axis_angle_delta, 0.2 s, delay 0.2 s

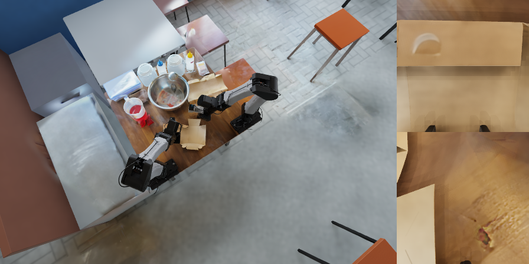R 172 -65 20, 24 47 -85, 80 -59 -10, 0. L 149 135 17, 28 -21 -94, -60 -80 0, 36. Camera -205 188 1128, 25 -17 -95, -55 -84 0

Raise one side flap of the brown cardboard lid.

right position: 0.0 0.0 0.0; rotation: 0.72 0.51 -0.47 0.1
left position: 1.2 -1.1 1.3; rotation: -0.76 -0.64 -0.14 3.1; gripper: 3.6
